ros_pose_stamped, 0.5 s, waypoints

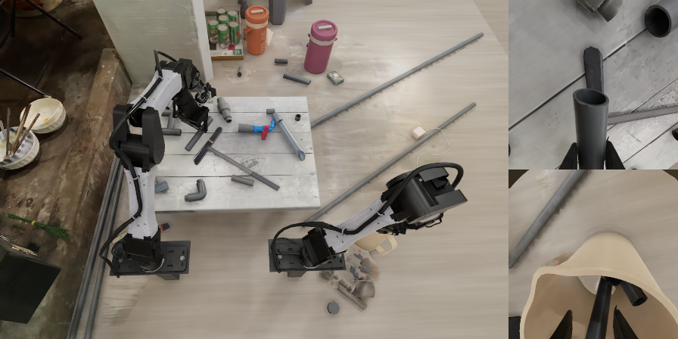R 135 -512 182, 28 7 -96, -25 -96 -14, 33. L 422 101 356, -7 -27 -96, -54 -80 26, 21. Camera -178 -49 1177, 47 -3 -88, -3 -100 2
right_pose: {position: {x: 0.1349, y: -0.5121, z: 0.1825}, orientation: {x: -0.980, y: 0.136, z: -0.134, w: 0.054}}
right_gripper: {position: 0.0334}
left_pose: {position: {x: 0.4222, y: 0.1009, z: 0.3563}, orientation: {x: 0.949, y: -0.282, z: 0.007, w: 0.140}}
left_gripper: {position: 0.0208}

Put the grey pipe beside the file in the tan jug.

right_gripper: {position: 0.0327}
left_pose: {position: {x: 0.4277, y: 0.1005, z: 0.3952}, orientation: {x: 0.947, y: -0.288, z: 0.052, w: 0.135}}
left_gripper: {position: 0.0078}
